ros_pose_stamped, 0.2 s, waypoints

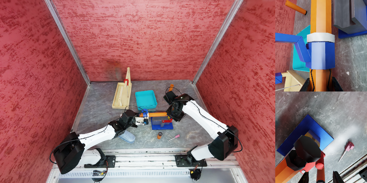R 241 -199 166, 11 -10 -99, -69 -73 0, 35. L 273 37 135, 63 -55 -55, -68 -6 -73, 28. Camera -116 51 888, 64 0 -77, -1 -100 0
right_pose: {position: {x: 0.2412, y: -0.1994, z: 0.1658}, orientation: {x: 0.926, y: -0.369, z: 0.069, w: 0.025}}
right_gripper: {position: 0.0345}
left_pose: {position: {x: 0.2734, y: 0.0368, z: 0.1349}, orientation: {x: -0.557, y: 0.680, z: -0.470, w: 0.082}}
left_gripper: {position: 0.0278}

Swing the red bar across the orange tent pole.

right_pose: {position: {x: 0.2391, y: -0.1931, z: 0.1642}, orientation: {x: 0.924, y: -0.374, z: 0.070, w: 0.039}}
right_gripper: {position: 0.0337}
left_pose: {position: {x: 0.2686, y: 0.0427, z: 0.1149}, orientation: {x: -0.562, y: 0.691, z: -0.446, w: 0.085}}
left_gripper: {position: 0.0000}
